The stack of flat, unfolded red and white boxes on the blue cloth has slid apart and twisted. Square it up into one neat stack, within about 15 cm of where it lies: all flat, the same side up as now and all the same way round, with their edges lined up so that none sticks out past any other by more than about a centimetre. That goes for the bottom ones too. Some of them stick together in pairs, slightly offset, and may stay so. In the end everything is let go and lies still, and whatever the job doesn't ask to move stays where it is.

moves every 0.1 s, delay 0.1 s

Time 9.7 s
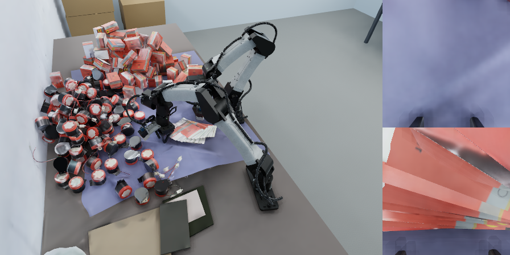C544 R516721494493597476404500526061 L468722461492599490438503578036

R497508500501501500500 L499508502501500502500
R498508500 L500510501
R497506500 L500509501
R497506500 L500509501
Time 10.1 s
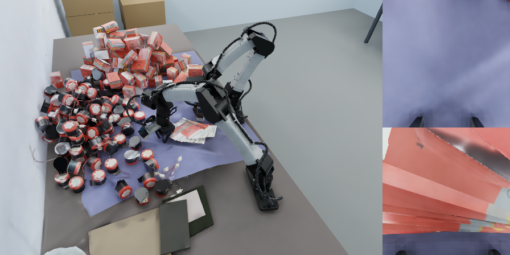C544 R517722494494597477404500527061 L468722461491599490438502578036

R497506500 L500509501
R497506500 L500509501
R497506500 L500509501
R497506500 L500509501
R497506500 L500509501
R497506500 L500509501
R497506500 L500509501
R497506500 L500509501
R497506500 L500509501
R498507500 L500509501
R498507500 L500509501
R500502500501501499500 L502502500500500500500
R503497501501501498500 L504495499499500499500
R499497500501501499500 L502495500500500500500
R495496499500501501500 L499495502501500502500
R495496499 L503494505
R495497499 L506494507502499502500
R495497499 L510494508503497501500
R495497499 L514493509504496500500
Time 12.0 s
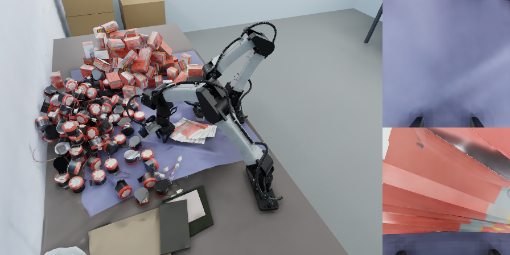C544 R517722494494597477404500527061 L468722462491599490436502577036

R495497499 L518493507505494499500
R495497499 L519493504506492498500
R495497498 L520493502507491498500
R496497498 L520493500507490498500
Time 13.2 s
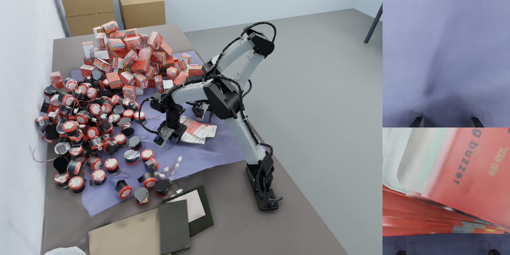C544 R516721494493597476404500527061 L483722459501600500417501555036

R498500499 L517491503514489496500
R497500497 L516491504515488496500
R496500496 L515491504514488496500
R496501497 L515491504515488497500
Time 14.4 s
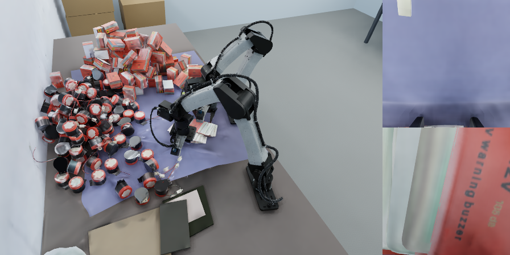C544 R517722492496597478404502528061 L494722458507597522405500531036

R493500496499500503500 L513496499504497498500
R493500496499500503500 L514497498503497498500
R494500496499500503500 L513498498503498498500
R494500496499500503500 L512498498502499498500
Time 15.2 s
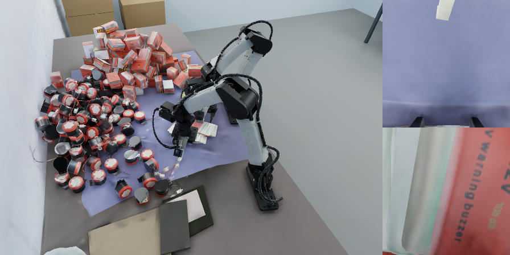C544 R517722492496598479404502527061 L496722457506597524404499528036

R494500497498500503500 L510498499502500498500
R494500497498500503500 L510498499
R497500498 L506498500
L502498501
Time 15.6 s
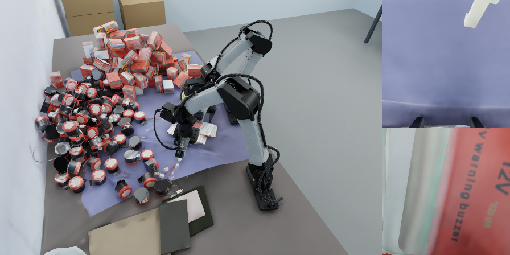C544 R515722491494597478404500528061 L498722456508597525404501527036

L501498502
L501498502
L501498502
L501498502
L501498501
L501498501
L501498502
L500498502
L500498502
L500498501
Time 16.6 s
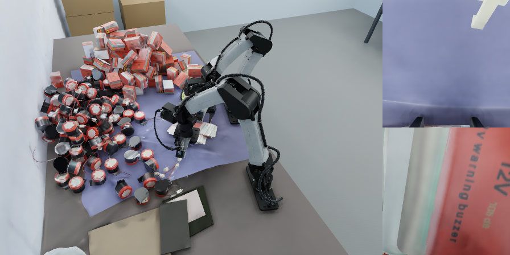C544 R515722491494597478404500528061 L498722456508597525404501527036

L500498501
L500498501
R498500499499499500509 L500498502
R496500499499499500509 L501497502
R495500499499499500511 L501498503
R493500499499499500506 L501498503502500500500
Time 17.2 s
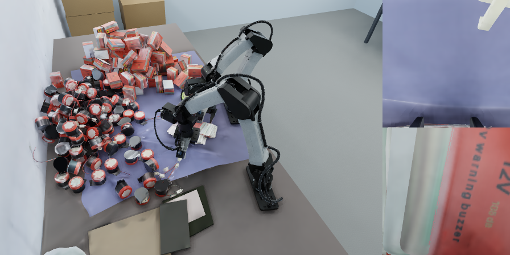C544 R515722491494597477404500528072 L498721456509597525404502527036

R492500500500499500509 L502498503
R490500500500499501506 L502498503
R489500500500499501509 L502498504
R488500501500499501506 L502499504503501501500
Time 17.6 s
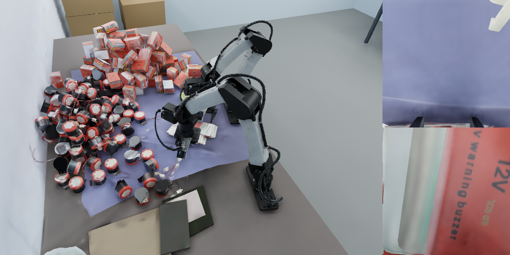C544 R515722491494597476404501528082 L499721455509596525404502526036

R488500501500499501509 L502499504503501501504
R487500502501499501507 L502500504
R500500500500500500500 L500500500500500500500
L500500500
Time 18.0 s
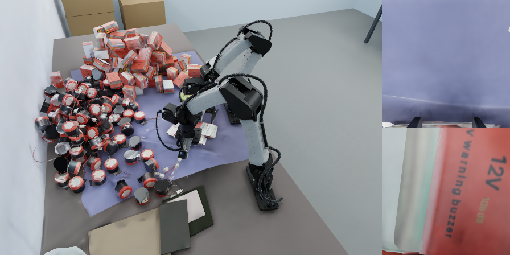C544 R514722491494597475404501527090 L500721455510596525404503526039

hold
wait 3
R501497503 L498497498
R502494505 L497494496
R501495504 L497494498
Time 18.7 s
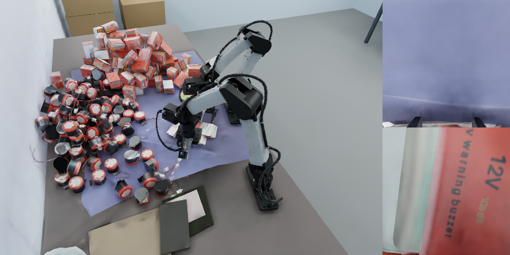C544 R514721491494596474404501527091 L501721455510596525404503526039

R500496503 L495496501501501501500
R500499502503499498493 L491498502500501503500
R500499502503499499493 L489499504500501504500
R498500501503499499492 L488499506501501504500
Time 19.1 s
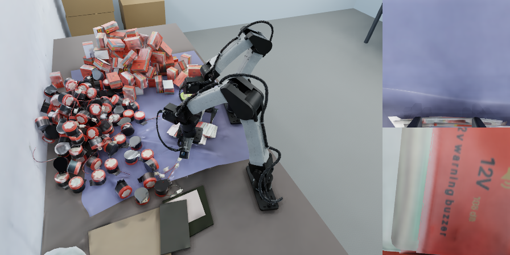C544 R513721491492596473404500528085 L502720455512596526404505526039

R497501502504499498500 L486500508501501505500
R496502502504499499504 L487501508502501505500
R495503502503499499505 L488502508502501505500
R494501502503499499508 L489503508502501505500
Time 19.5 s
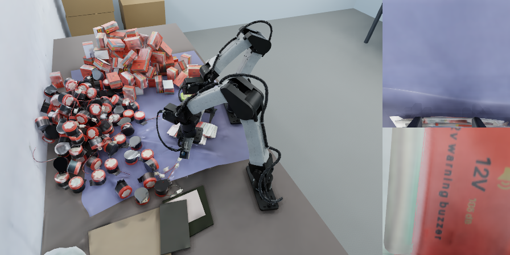C544 R513722491493596474404500528085 L502720455512596526404505526039

R494501503503499499505 L490503507502501505500
R495501503 L490503507501501505500
R496501502 L490503507502501505500
R496500502 L490503507502502505500
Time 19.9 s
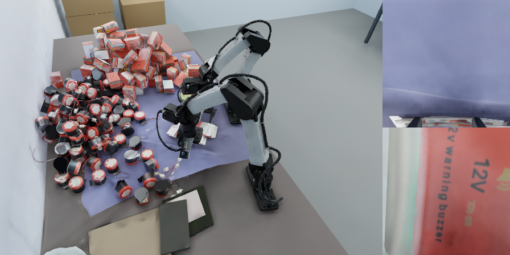C544 R512722491493596475404501528090 L502720455512596526404505526039

R496500502 L490503507502502505500
R496500502 L490503507502501505500
R496500502 L490503507502501505500
R496500502 L492503506501501504500
R496500502 L492503506501501504500
R496500502 L492503506501501504500
R496500502 L493503505501501504500
R496500502 L494503505501501503500
R496500502 L494503505501501503500
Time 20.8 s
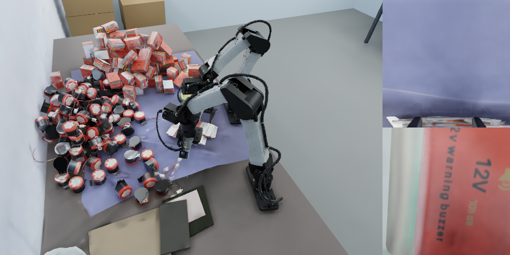C544 R512722491493596474404501529090 L501720455511596526404504526039

R496500502 L494503505501501503500
R496500502 L494502505501501503500
R496500502 L494503505
R496500502 L494503505
R496500502 L494503505
R496500502 L494503505
R496500502 L494503505
R496500502 L494503505
R497500503 L494502503
R498500504 L494502502
R499500506502498499500 L494502500
R500500507502497499500 L493502498
R503500509502497498500 L494502496
R506500510502497498500 L496501492500501501500
R508500509502497497500 L497501489
R509497511503497497500 L497499485
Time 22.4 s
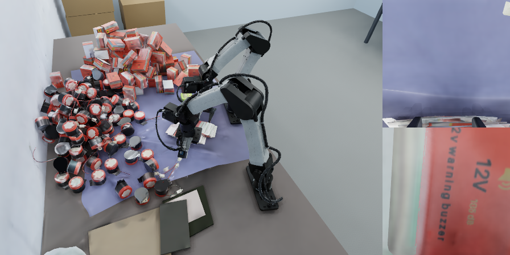C544 R511721493492596474404500529090 L500720456509595529404500529039

R510495513503497497500 L497497480497499498500
R511496512503498496500 L499497481497499498500
R511497510504498496500 L500497481496498498500
R513499509505498494500 L501498481495498498500
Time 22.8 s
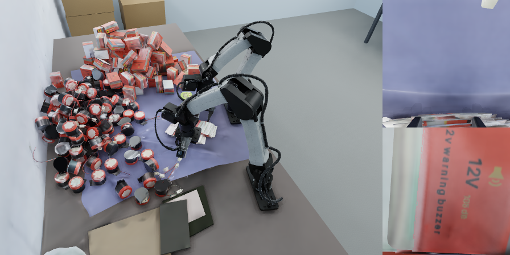C544 R510720494489595472404497528090 L499720457508595531405498530039

R513499509505498494500 L501498481495498498500
R513500509505499494500 L501498481495498498500
R513500509505499494500 L501498481495497497500
R512499509505499494500 L502498482495497497500
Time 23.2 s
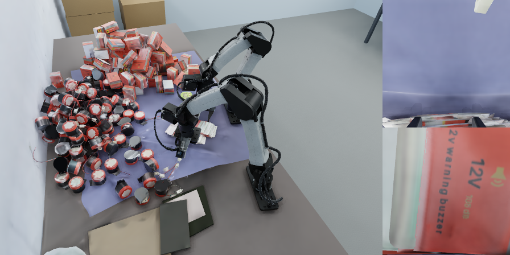C544 R511720494490595472404498527090 L498720456508595531404498529039

R511499509504500495500 L505498486495499497500
R508499507504500496500 L506498490495500498500
R506500506503500497500 L505498494496500499500
R504501503502500498500 L502498496
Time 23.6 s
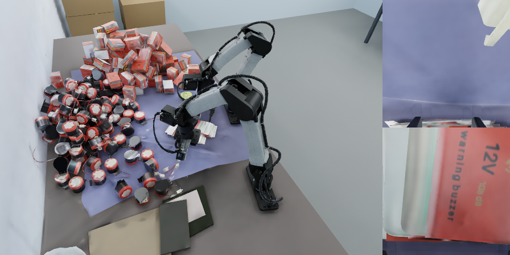C544 R513720495494596475404500526090 L499720453510595529404501528039

R502501502 L501499498
hold
hold
hold
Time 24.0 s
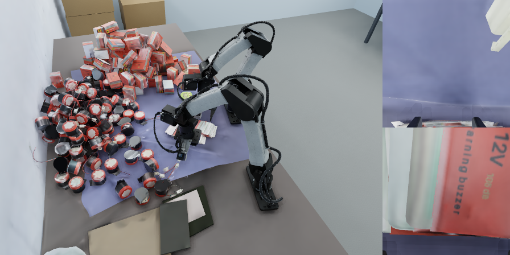C544 R513720496494597476404501526090 L500719452510596527404502528039

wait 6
R508492501501500496500 L504491497499500498500
R516484503502500493500 L509483493497501496500
R512477503503501494500 L508476493495509499500
R507474503505501496500 L504473494495516503500
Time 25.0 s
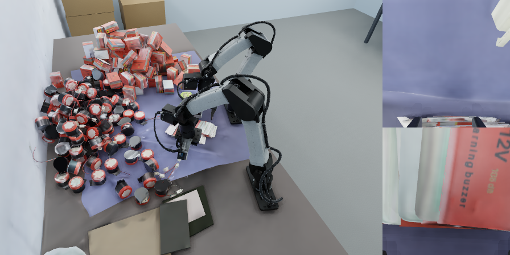C544 R515717496497597476404503526090 L500716451511596525404503529039

R497476501505501497500 L504476498495521507500
R489479499505501498500 L507480503495524509500
R481485495505501499491 L513486509495525509500
R477493493505501499491 L514490512496526510500
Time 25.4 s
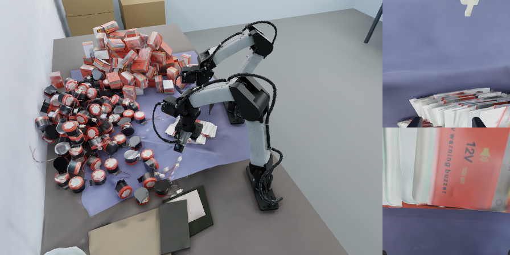C544 R510709496495598480404500526087 L501709452507598520412496547039

R477498493505501498483 L515494512495525509500
R476500493505502498488 L517498511495525509500
R474501493505502499482 L520502510494525508500
R474501492504502500488 L522505508493525508500
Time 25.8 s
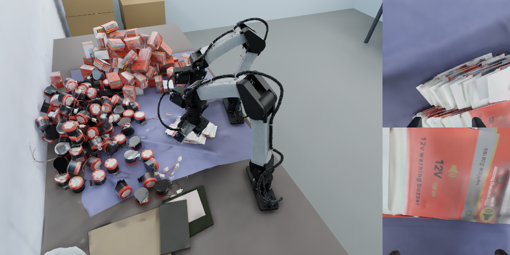C544 R503708495498599484404502526065 L506706457502599517426490567039

R473502492504502500482 L521506507493524508500
R472501491504501500488 L520506508494524508500
R471502491505501500482 L519505509494524508500
R472502490505501500488 L518505510495524509500
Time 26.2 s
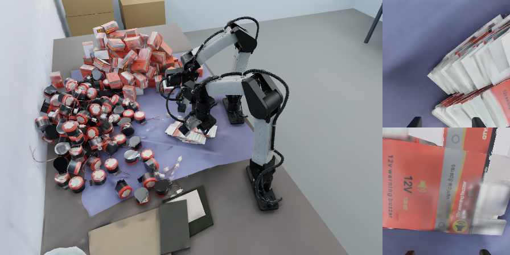C544 R495708493499599488404503526042 L514706460499599511444491582039

R474503491505501500482 L518505510495524509500
R475503491505501499488 L517505510495524510500
R476503492505501499482 L515504512495524510500
R476503492506502498488 L515504513496525510500
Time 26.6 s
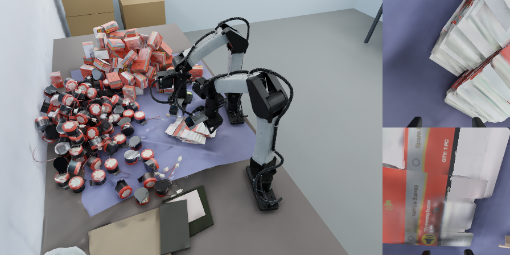C544 R486708490499600491403501526020 L522706463495600506466492594039

R479504492506502497487 L514504514496524510500
R481504493506501496493 L514505514496524511500
R481505493506501496500 L514505516497524511500
R480506493506501496500 L513506517498525512500
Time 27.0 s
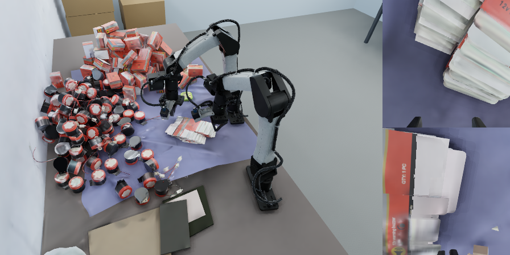C544 R477708488498600494404500527004 L529706467489599504489495599039

R479510491506501498500 L511510519500525512500
R478514490505501499500 L508513521501525512500
R483520491505501500500 L505519519500524511500
R486523492504501500500 L502522516500523510500
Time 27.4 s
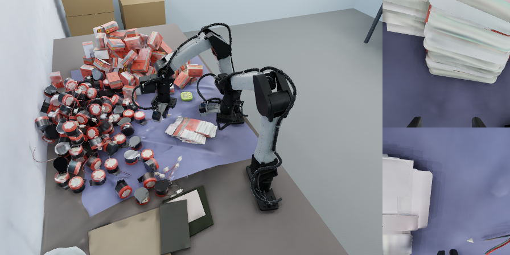C544 R469710486499600497404499526004 L534709471482598505514497599039

R491519493503501501500 L499520512500517508500
R492518493 L499521507499511505500
R494517493 L498521506499506503500
R497518493 L499522504499503502500
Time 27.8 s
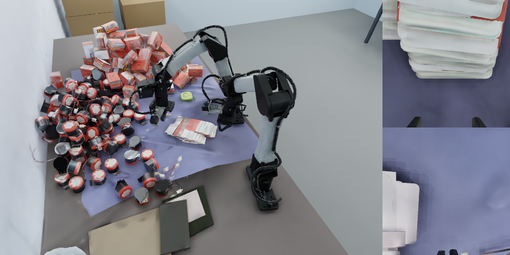C544 R467713485498600498404498526004 L535712472479597508525497597039

R501520494 L500523502498503501500
R504522496 L500523502498503501500
R505522497502501498500 L500523502498503501500
R506521498502501497500 L501522500497502501500
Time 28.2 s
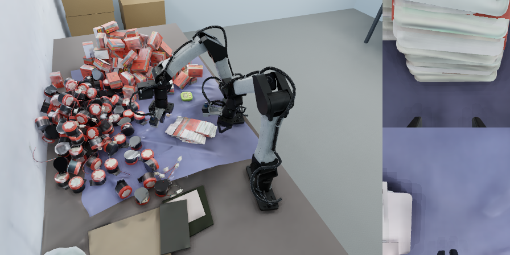C544 R467716485497600498404497526004 L535715472479597508525498597039

R507520498502501496500 L501522499496502501500
R507519498502501496500 L501520499496502500500
R507517498502501497500 L500518499497502501500
R506515498502501497500 L500516500497502501500
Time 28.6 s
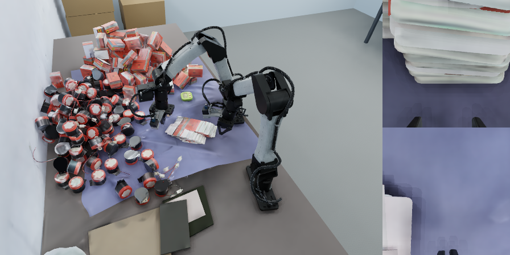C544 R468718485498600499404499526004 L535717471480598506526499597039

R505514498502501498500 L500515500498502501500
R505513498502501498500 L500515501498502501500
R505513498502501498500 L500514501498502501500
R505511498 L500512501498502501500
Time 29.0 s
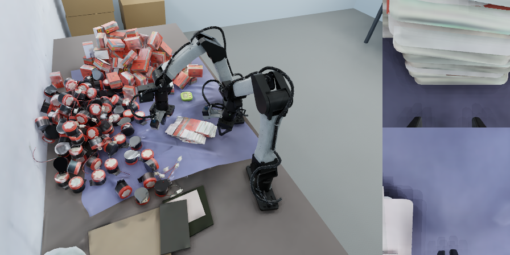C544 R468719485499600499404500527004 L536719471480598505526500597039

R502507498 L499507501
R500502499 L499503502
hold
hold
